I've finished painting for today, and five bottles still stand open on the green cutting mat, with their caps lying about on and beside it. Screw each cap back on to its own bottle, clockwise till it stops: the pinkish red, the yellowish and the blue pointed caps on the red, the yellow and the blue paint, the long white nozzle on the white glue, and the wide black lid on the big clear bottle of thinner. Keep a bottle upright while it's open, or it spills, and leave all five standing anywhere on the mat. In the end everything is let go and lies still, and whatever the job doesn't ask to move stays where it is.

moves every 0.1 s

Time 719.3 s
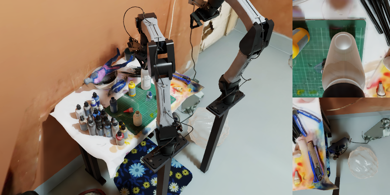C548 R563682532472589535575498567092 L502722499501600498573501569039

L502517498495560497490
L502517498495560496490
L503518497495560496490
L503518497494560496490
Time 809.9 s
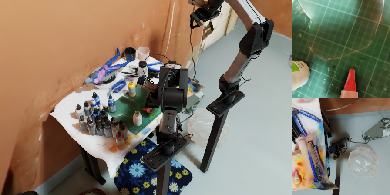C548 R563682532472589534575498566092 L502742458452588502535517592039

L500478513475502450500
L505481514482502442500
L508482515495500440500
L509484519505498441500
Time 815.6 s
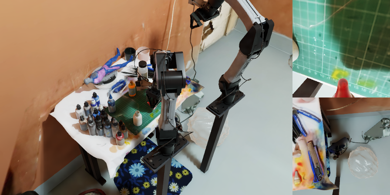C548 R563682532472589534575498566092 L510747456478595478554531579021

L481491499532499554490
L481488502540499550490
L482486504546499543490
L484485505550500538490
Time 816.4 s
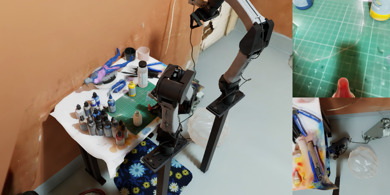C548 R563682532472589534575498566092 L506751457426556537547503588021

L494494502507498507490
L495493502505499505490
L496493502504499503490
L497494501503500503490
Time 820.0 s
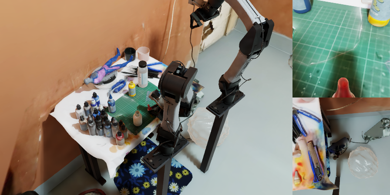C548 R563682532472589534575498566092 L505753459423549541546499589021

L498499499
hold
hold
hold
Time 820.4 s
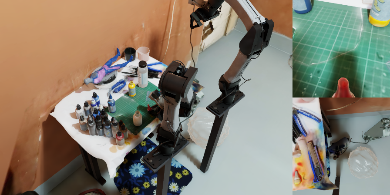C548 R563682532472589534575498566092 L505753459423549541546499589021

L499500500
L499501501
L500502501
L500502500
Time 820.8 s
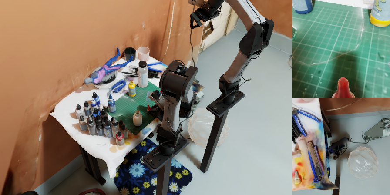C548 R563682532472589534575498566092 L505753458422548540546500589021

hold
hold
hold
hold
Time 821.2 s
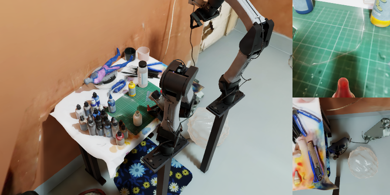C548 R563682532472589534575498566092 L505754458422548540545500589021

L500501501500500500519
L500501500500500500519
L500500500500501500512
hold
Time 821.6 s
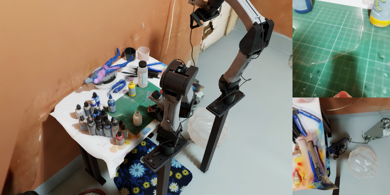C548 R563682532472589534575498566092 L505754459422548541545498589039

hold
hold
hold
hold
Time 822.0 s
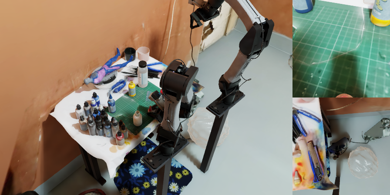C548 R563682532472589534575498566092 L504754458422548540546499589039

hold
hold
hold
hold
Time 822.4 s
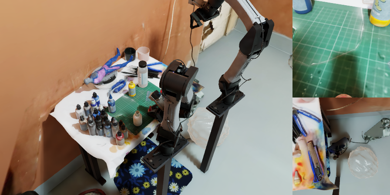C548 R563682532472589534575498566092 L505754458422548541546499589039

hold
hold
L502490506501499498500
L505479511503499497500
L505468512495497491500
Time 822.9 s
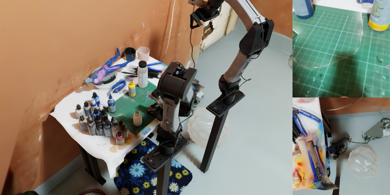C548 R563682532472589534575498566092 L504750458422548540546501589039

L504462511488495485500
L504466509478494473500
L506472507471495463500
L509478505470499453500
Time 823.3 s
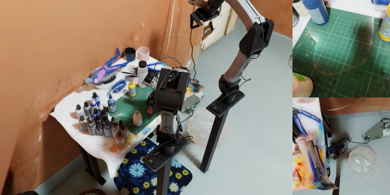C548 R563682532472589534575498566092 L501737459432572516536514592039

L514481504473503445500
L518484505484508442500
L521485508494511442500
L523503504498512453500
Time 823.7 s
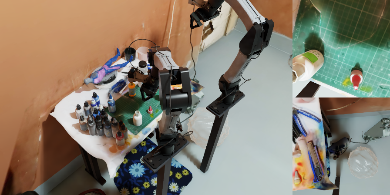C548 R563682532472589534575498566092 L500730457472596499539513591039

L524517502500511464500
L522520502500509476500
L517520501499506485500
L512513502499503490500
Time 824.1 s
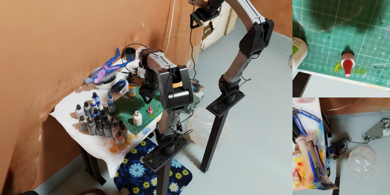C548 R563682532472589534575498566092 L505735456497600500549501587039

L509508501499500493500
L507505501499499494500
L505505501499499495500
L505505501499499495500
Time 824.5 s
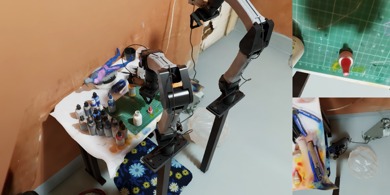C548 R563682532472589534575498566092 L506736457499600501550500587039

L505505501499499496500
L505504501499499496500
L504504501498499496500
L505504501499499496500
L505504501499499496500
L504504501499499496500
L505504501499499496500
L505504501499499496500
L505504501499499496500
L504504501499499496500
L505504501499499496500
L504504501499499496500
L503503500499499497500
L503503500498499497500
L503503500499499497500
L503503500499499497500
L503503500499499497500
L503503500499499497500
L503503500499499497500
L503503500499499497500
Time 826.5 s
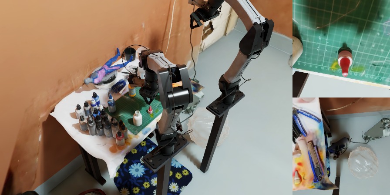C548 R563682532472589534575498566092 L507736457500600500550499587039

L503503500499499497500
L502503500
hold
hold
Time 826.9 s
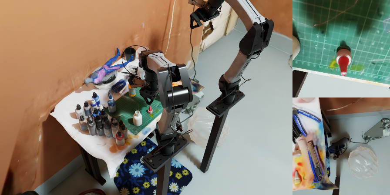C548 R563682532472589534575498566092 L507736457502600500550499587039

hold
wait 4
L500505500
L500510501500498500500
L499521500
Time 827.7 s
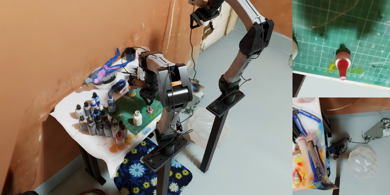C548 R563682532472589534575498566092 L507739457502600501549498587039

L499530499498497499500
L500535497497497499500
L500535497498498499500
L501527498
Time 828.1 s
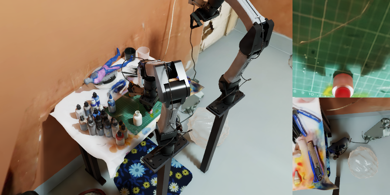C548 R563682532472589534575498566092 L507751457503600500547499588039

L501520498
L501512499
L500507499
L501503499
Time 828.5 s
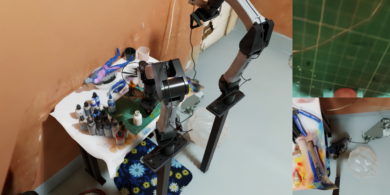C548 R563682532472589534575498566092 L507755457503600499547499588039

L501501500500501500500
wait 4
L499496508502502501500
L496492515504503503500
L494492515504503503500
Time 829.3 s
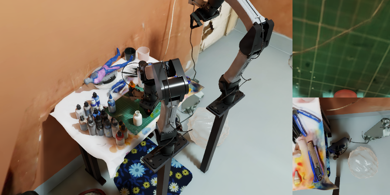C548 R563682532472589534575498566092 L507755457503600499548499588039

L492491515504501503500
L496496507501501502500
L500501500499501501500
L500500500499501501470
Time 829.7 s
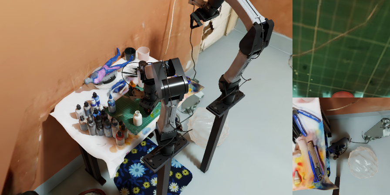C548 R563682532472589534575498566092 L506755458503600499548499588039

L499500500500501501470
L499499500500501501487
L500499500500501501489
L500499500500501501489
L500499500500501501489
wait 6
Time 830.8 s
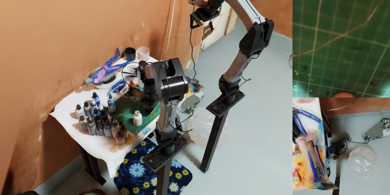C548 R563682532472589534575498566092 L506756458503600499548499588021

L497487506502500502490
L495475513505500502490
L495456515506500502490
L494441517508500503490
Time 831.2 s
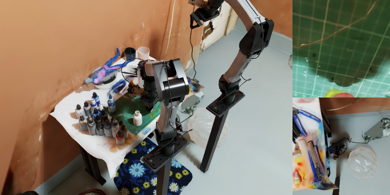C548 R563682532472589534575498566092 L506751457503600497548501588021

L501437520508494502490
L507439523508488502490
L521447535506471500490
L531454543505456499490
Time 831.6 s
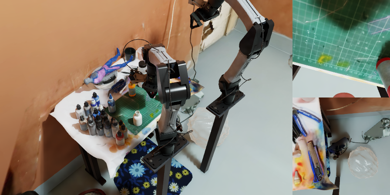C548 R563682532472589534575498566092 L511731464502600501538498593021

L537464548504446498490
L538473545502441496490
L528493529499450497490
L519509515498461498490
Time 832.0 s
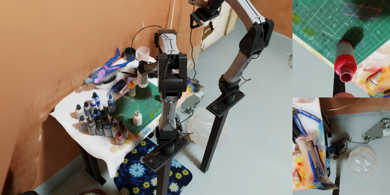C548 R563682532472589534575498566092 L521724475502600502493498600021

L510515506497475498490
L506514503498484499490
L502511501498491499490
L501508500498495499490
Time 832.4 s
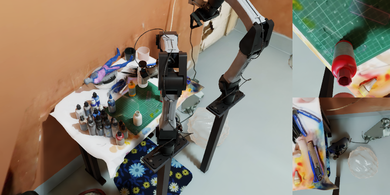C548 R563682532472589534575498566092 L522727476502600502478499597021

L501505500499497499490
L501505500
L502504500
L502503501
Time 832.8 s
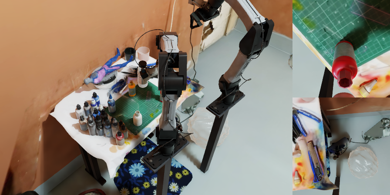C548 R563682532472589534575498566092 L522728476502600501477499597021

L501503501
L501503501
L502503501
L502503501
L501503501
L501503501
L502503501
L502503501
L501503501
L501503501
L502503501
L502503501
L501503501
L501503501
L502503501
L502503501
L502503501
L501503501
L501503501
L501503500
L502503500
L502506501
L502509501498498499490
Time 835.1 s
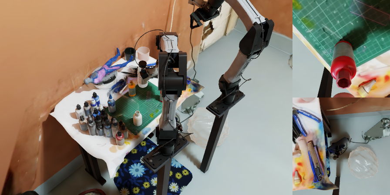C548 R563682532472589534575498566092 L522728477502600502477498597021

L501514500498497499490
L500518500497497498490
L500518499498497498490
L501517499498498498490
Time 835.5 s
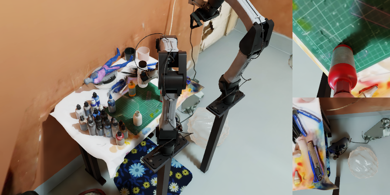C548 R563682532472589534575498566092 L522733477502600501476499597021

L502513499498498499490
L502511499
L502515497497499499490
L503519494495500499490
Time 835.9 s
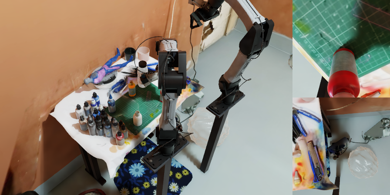C548 R563682532472589534575498566092 L522736477502600501475500597021

L503519491493500499490
L502523488491500499490
L501523488491522498490
L501522488491544497490
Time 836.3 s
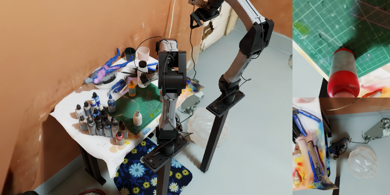C548 R563682532472589534575498566092 L522736477502600501484499599021

L502522487492562497490
L502522487492572497490
L502522487491544498490
L502521488491513498490
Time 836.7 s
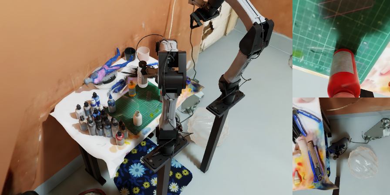C548 R563682532472589534575498566092 L523737476502600500536500593021

L502521488491499499490
L502520488491496499490
L502520488491518498490
L502520488492539498490
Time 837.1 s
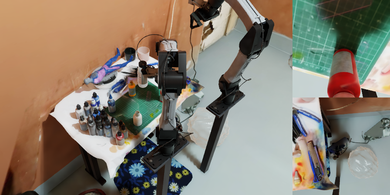C548 R563682532472589534575498566092 L523737476502600500538500592021

L502520488492558497490
L502519488492568497490
L501518488492572496490
L501518488492575496490
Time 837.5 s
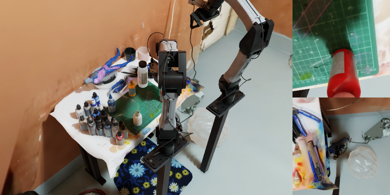C548 R563682532472589534575498566092 L523737476502600498587500549021

L502518488492577496490
L502518488493578496490
L502518488493578496490
L502518488493578497490
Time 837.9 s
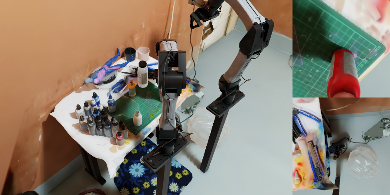C548 R563682532472589534575498566092 L523737476500600497597499477021

L502518488493578497490
L501518488492579497490
L501524484490565497490
L501530480487551497490
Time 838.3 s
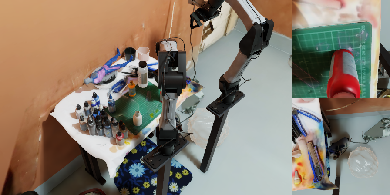C548 R563682532472589534575498566092 L523737475499600497562499422021

L501535475484539497490
L501540471481533496490
L501538473482531496490
L501536473483530496490
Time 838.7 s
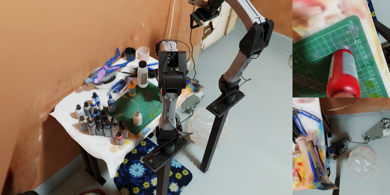C548 R563682532472589534575498566092 L522737475498600498539499408021

L502536473483530496490
L502535473483530496490
L502535473483529496490
L502536473483529496490
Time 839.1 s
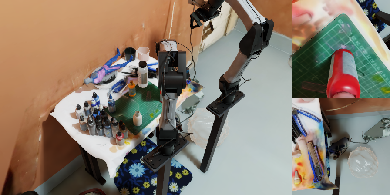C548 R563682532472589534575498566092 L522737475498600498512499401021

L502536473483529496490
L502536473483530496490
L502536473482523497490
L502536473482516497490
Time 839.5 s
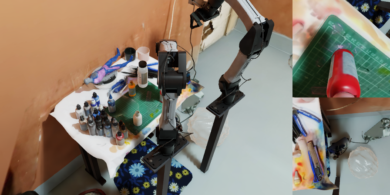C548 R563682532472589534575498566092 L522737475497600499490499400021

L502536473482510498490
L503536474483507498490
L503536474483505498490
L502535473482505498490
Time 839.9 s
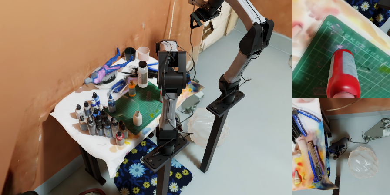C548 R563682532472589534575498566092 L522737475497600499487499401021

L502536473482504498490
L502535474483504498490
L502525481488502498490
L501514488493500498490
L501504495497500498490
L501498500500500498490
L501499501501500498519
L501499501500500498519
L501500499500500498512
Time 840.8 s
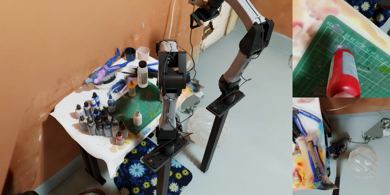C548 R563682532472589534575498566092 L522737475497600499487499401039

hold
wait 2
L501486505502500498500
L501472510505500498500
L501454512506500498500
